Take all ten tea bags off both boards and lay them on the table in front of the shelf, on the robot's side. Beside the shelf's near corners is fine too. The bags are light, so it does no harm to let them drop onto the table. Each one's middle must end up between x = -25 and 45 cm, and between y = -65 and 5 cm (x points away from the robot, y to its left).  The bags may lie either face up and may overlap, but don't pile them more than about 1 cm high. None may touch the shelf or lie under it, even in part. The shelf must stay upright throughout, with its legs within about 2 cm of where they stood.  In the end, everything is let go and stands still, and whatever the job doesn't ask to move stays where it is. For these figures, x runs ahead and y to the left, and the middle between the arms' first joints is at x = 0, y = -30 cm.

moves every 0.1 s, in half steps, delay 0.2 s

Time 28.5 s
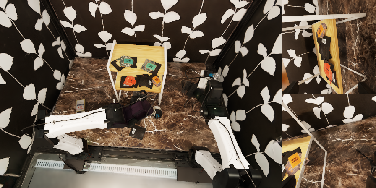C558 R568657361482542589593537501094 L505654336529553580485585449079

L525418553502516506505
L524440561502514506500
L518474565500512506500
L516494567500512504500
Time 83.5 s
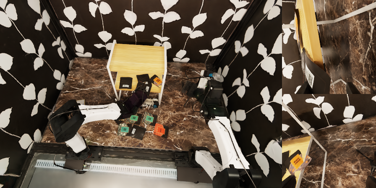C558 R568657361482542589593537501094 L506683362531549582484587454046

L485472485502496502479
L489468491506496500484
L492464492508496498479
L494462492510496497487
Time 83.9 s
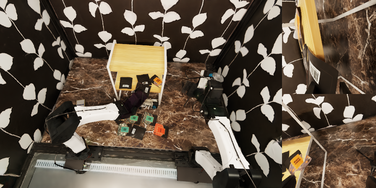C558 R568657361482542589593537501094 L504681361530549582483587454020

L493460490516498497486
L491480485516498501494
L490484461518498499500
L486484441516498499500
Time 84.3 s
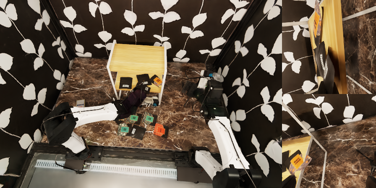C558 R568657361482542589593537501094 L505675361530543585487590459003

L485478417512498497500
L481476409510496497498
L485486411504494498498
L487502415498490500498
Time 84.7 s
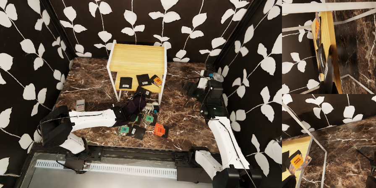C558 R568657361482542589593537501094 L506674352533537587485593465003

L520538435488488505498
L549564451481488509498
L580580467477488509498
L590592469473488512498
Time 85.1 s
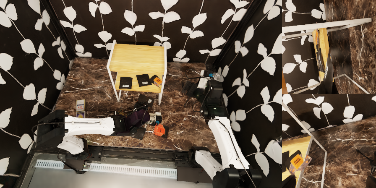C558 R568657361482542589593537501094 L510674339535539585485592464003

L590592467471490512498
L592590464471492512498
L586592463469494512498
L580598461469494512498
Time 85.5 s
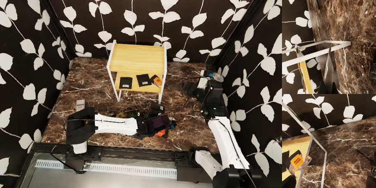C558 R568657361482542589593537501094 L531688335529553580481585451003

L546600465477496511498
L516600471485496511498
L489584479491498511498
L487566485494498506498
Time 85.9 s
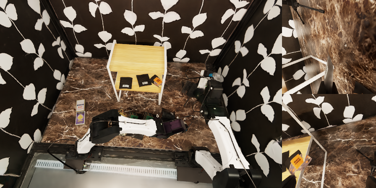C558 R568657361482542589593537501094 L544700332527562574480579442003

L489542485496498502533
L489528485498498502533
L489522487498498502522
L487522487
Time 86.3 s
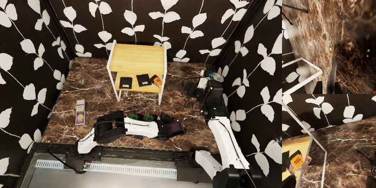C558 R568657361482542589593537501094 L544708331526564572479577439023

L487522487
L485522487
L485522487
L485522487
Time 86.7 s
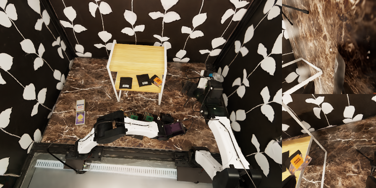C558 R568657361482542589593537501094 L544708331526564572480577439034

L485522487
L485522487
L485522487
L487520489
L492512492
L494506496
L494502500
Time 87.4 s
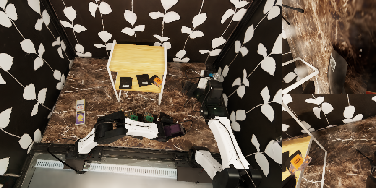C558 R568657361482542589593537501094 L543710329525565572479576438034

L494504500
L494502500
L496502500
L496502500
L496502500
L496502500
L496502500
L496502500
L496502500
L496502500
L496500500
L496500500
L496494496
L494488494
L491472485502500502511
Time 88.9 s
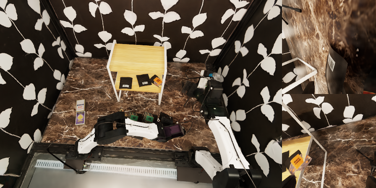C558 R568657361482542589593537501094 L543711329525565571478576438034

L489456479502498500511
L477434481504498498516
L467410488506496496510
L445386511510494491513
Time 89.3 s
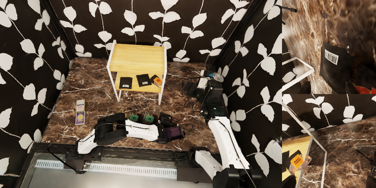C558 R568657361482542589593537501094 L541712326523567571475574438047

L430376530513492489509
L411380549515492489513
L404386564517492491508
L397390578519490491511
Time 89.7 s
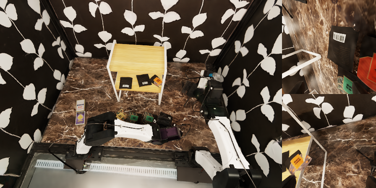C558 R568657361482542589593537501094 L533700325523565572477576439064

L401388582521490489508
L408388578521494489511
L414392577519496489507
L433408580517498491507
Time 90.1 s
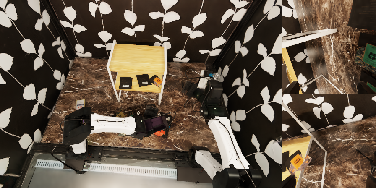C558 R568657361482542589593537501094 L516688335520560578481580443078

L449426583516498493500
L477454582512502493500
L495474576508506494500
L506484572506508494500
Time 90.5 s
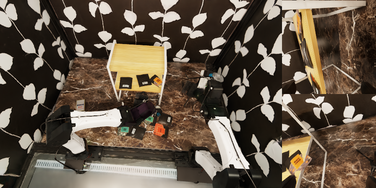C558 R568657361482542589593537501094 L504678347517554583486584448086

L514494567504510494500
L520504565504510494500
L522502565504510492500
L524494565505508490500
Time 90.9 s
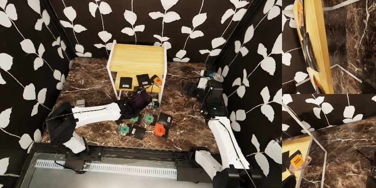C558 R568657361482542589593537501094 L502679358516553583485584449086

L524490567507508490500
L526482565507508488500
L526476561509506487500
L525470551509506487500
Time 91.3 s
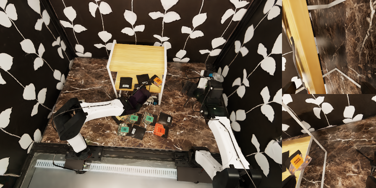C558 R568657361482542589593537501094 L502686366516555582484583447086

L522468541509506487500
L520466529507506490500
L517464523507506490500
L517462521507504490500
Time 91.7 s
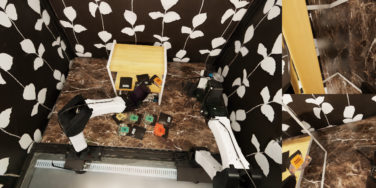C558 R568657361482542589593537501094 L503687371517555582484583447086

L513464519507504490500
L513464519507504490500
L511466519508504492500
L511466519508504492500
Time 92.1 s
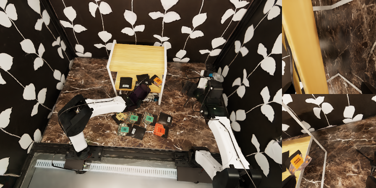C558 R568657361482542589593537501094 L504687372518555582484584448086

L511466517508504492500
L511466517508502492500
L511466517507502490500
L511466517507502490500
L511466517507502490500
L511466517507502490500
L511468517508502492500
L509468515508502492500
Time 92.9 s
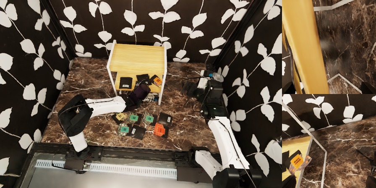C558 R568657361482542589593537501094 L504687372518554582484584448086

L509476511506502494500
L506482508
L504484506
L504486506
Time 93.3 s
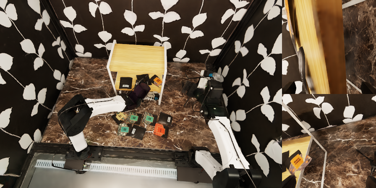C558 R568657361482542589593537501094 L505685373519552583486585449086

L504486506
L504486506
L504486506
L502486506
L502486506
L502488504
L502490502
L502490502
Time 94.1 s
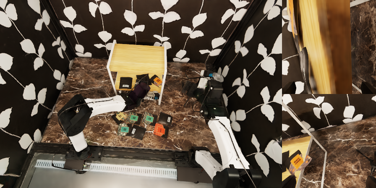C558 R568657361482542589593537501094 L505684374520552583486585450086

L502492502
L502492502
L502498502
L502504502
L500518504
L498534504
L496548502498502502494
L494558498496502504494
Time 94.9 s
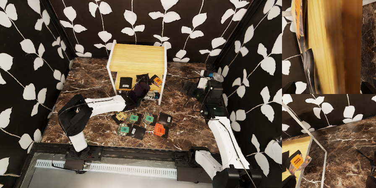C558 R568657361482542589593537501094 L506683374521550584488587451086

L494546496498502504494
L494530494
L489526481496500504492
L482524471494500504493
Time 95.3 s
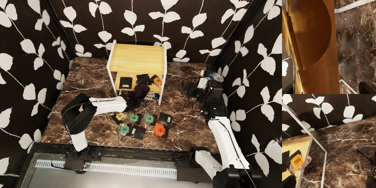C558 R568657361482542589593537501094 L506687375521549584489587452080

L477522457494500506488
L469522448492500508491
L470522442491500511488
L472522440491500511492
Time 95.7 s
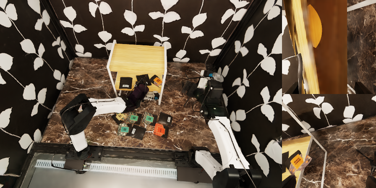C558 R568657361482542589593537501094 L505686374523546586491589454065

L474522441489500511489
L472520442489498511492
L472518442491498511489
L472518442491498511493
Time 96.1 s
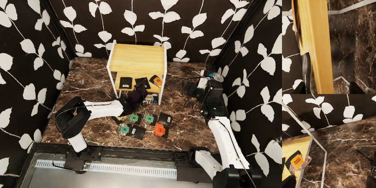C558 R568657361482542589593537501094 L504685369523546585490589454053

L473510450491498511493
L473502458490498509500
L476492467494496508492
L478484473496496506493
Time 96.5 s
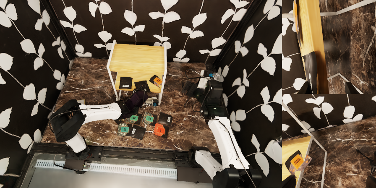C558 R568657361482542589593537501094 L503683363523548585489588453043

L483478481500496504482
L487470487504496502485
L489468491506496502479
L492466492508498502486
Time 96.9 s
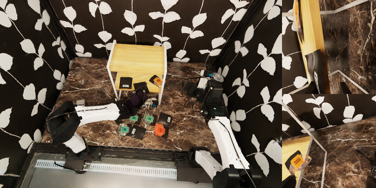C558 R568657361482542589593537501094 L502681361522549584488587452026

L493466490512500499484
L491488485512502505492
L490496465514502507500
L489498445514502507500
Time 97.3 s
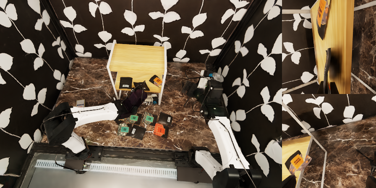C558 R568657361482542589593537501094 L502673362522541588494591459003

L485494419510502505500
L482492407506500504500
L472492405
L459498410498492502498
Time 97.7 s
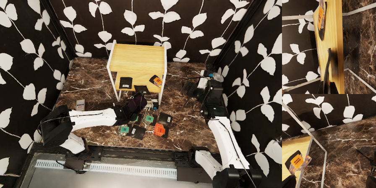C558 R568657361482542589593537501094 L503673354525537590490593465003

L416522435486490507498
L381546459475488512498
L350566477463490516498
L343580483455492517498
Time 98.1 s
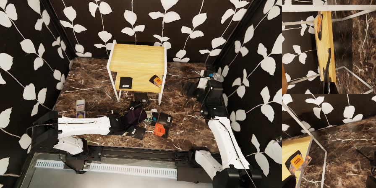C558 R568657361482542589593537501094 L500671341528538588490593463003

L343592481449498519498
L348598475445502519498
L354602469443506519498
L360602464441510520498
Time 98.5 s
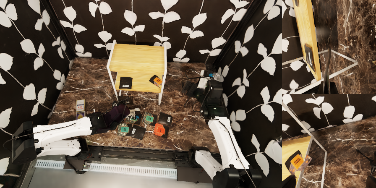C558 R568657361482542589593537501094 L476678342520554582490584447003

L373604460443516519498
L385604457443520517498
L429608454455522513498
L467606456466524508498
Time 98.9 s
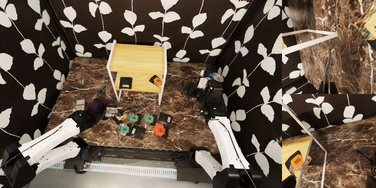C558 R568657361482542589593537501094 L451689343511572568490569429003

L502592460478524503498
L511570475488518501498
L509538487498510498533
L505520490500506498533
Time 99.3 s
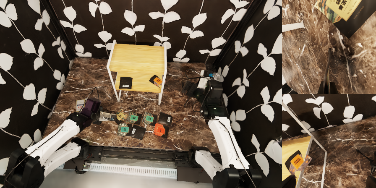C558 R568657361482542589593537501094 L443704338510583554482555419003

L501516486498506498522
L501514486
L501514486
L499514484
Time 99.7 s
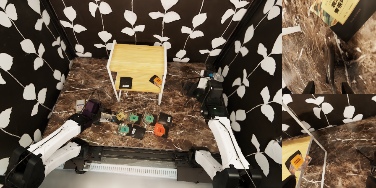C558 R568657361482542589593537501094 L444706338512583555481556420034

L499514484
L499514484
L499514484
L497514484
L497514484
L499512486
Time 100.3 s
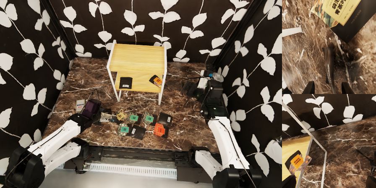C558 R568657361482542589593537501094 L444706338513582555480557420034

L497512488
L497512488
L497512488
L497512488
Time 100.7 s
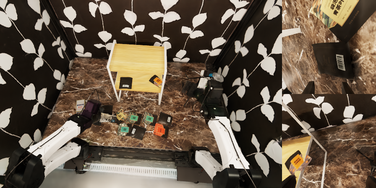C558 R568657361482542589593537501094 L444706338513582555480557420034

L497512488
L497512488
L497508490
L500504494
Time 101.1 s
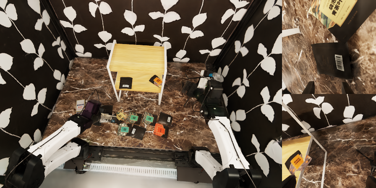C558 R568657361482542589593537501094 L444707338514583555480556420034

L500502496
L498504496
L498504496
L498504496
L498504496
L498502496
L498502496
L500502496
L498496492
L497490488
L495476478498500502511
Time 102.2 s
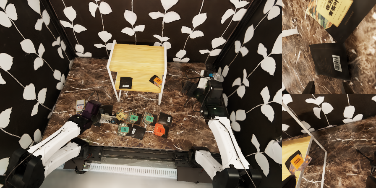C558 R568657361482542589593537501094 L444707337514583554480556420034

L494464470496500502511
L502446474502498500516
L515432479506498500511
L536428498514494497515
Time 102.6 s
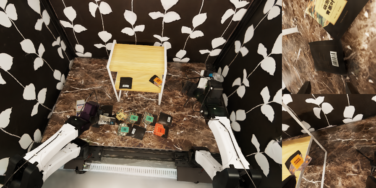C558 R568657361482542589593537501094 L443704334515583555479556420047

L551426513520492497510
L570422536530488494514
L581418553538484492509
L592408571545482487513
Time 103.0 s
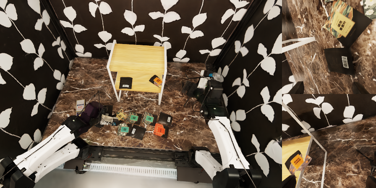C558 R568657361482542589593537501094 L451694333520578559476563426066

L597396580553482481509
L589396589551482479510
L582398593549484477506
L562418596539486480505
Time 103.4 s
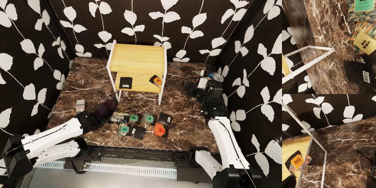C558 R568657361482542589593537501094 L466687339520569570476572435081

L550436595531490484500
L531456590523492489500
L521468589519494491500
L521478579515498491500
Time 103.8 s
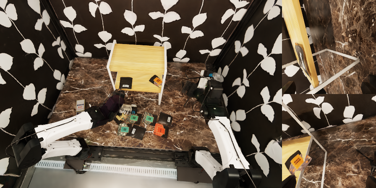C558 R568657361482542589593537501094 L475681351520558579482581445087

L524484573513502491500
L526484565511502489500
L526482561511502489500
L523476551511502489500
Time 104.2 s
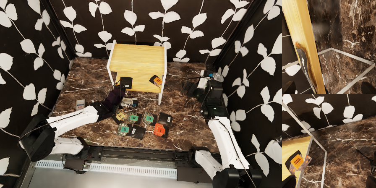C558 R568657361482542589593537501094 L474683362517556581484583446087

L522474541511502491500
L520472529510502491500
L517472521510500493500
L515474519508500494500
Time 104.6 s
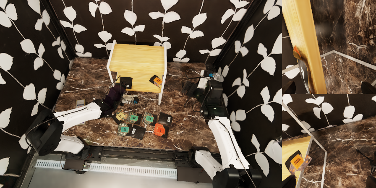C558 R568657361482542589593537501094 L476684367519555581485584447087

L513476517508500494500
L511476517508498494500
L511476517508498496500
L511478515508498496500
